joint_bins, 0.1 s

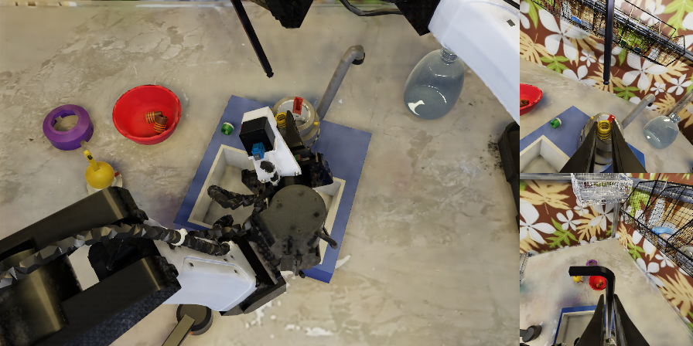R joints 26 113 118 -37 -35 -22, 443 27 323, 36 82 -45, 92 -39 3, 11. L joints -59 125 61 66 -63 -20, 381 -32 142, 100 6 1, 5 -93 37, 18. Camera 4 0 696, 48 0 -88, 0 -100 0

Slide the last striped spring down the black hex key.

128 127 126 128 128 128 0 128 128 128 128 128 128 44
